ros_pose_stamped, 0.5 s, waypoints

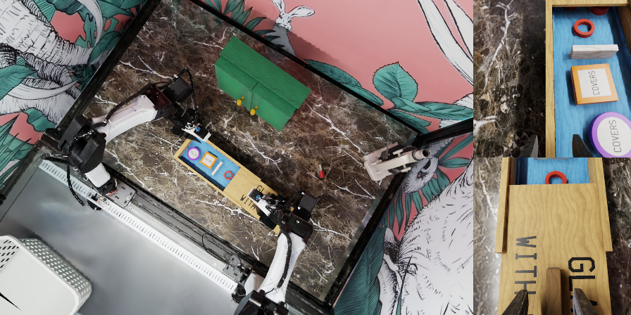R 235 -188 104, 4 62 -79, 100 -9 -2, 35. L 316 103 91, -7 -71 -70, -100 9 1, 29. Camera 203 -116 1229, 10 7 -99, 53 -85 0
right_pose: {position: {x: 0.2353, y: -0.1879, z: 0.1044}, orientation: {x: -0.700, y: -0.635, z: -0.236, w: 0.226}}
right_gripper: {position: 0.0351}
left_pose: {position: {x: 0.3162, y: 0.1032, z: 0.0910}, orientation: {x: 0.623, y: -0.681, z: 0.256, w: 0.288}}
left_gripper: {position: 0.0290}

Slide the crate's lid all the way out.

right_pose: {position: {x: 0.2382, y: -0.1817, z: 0.0903}, orientation: {x: -0.698, y: -0.637, z: -0.240, w: 0.222}}
right_gripper: {position: 0.0363}
left_pose: {position: {x: 0.3191, y: 0.0993, z: 0.0790}, orientation: {x: 0.628, y: -0.678, z: 0.258, w: 0.283}}
left_gripper: {position: 0.0294}
